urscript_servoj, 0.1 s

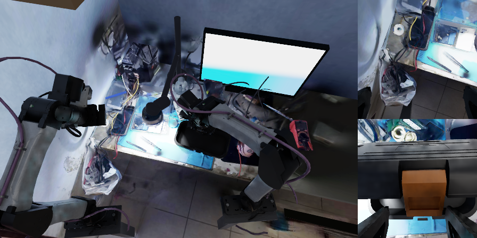R joints 37 92 75 -61 20 60, 298 -155 176, 37 -15 -92, -41 -91 -2, 55. L joints -16 75 92 -79 -7 -15, 277 249 320, 48 -2 -88, 0 -100 2, 90. Camera -136 -35 937, 53 -3 -85, -8 -100 -2
servoj([0.6521, 1.6013, 1.3108, -1.0593, 0.3492, 1.0414]) # right
rq_move(99) # right
servoj([-0.2842, 1.3171, 1.6030, -1.3746, -0.1176, -0.2612]) # left
rq_move(0) # left

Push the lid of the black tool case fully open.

servoj([0.6586, 1.6053, 1.2220, -0.9683, 0.3874, 1.0271]) # right
rq_move(98) # right
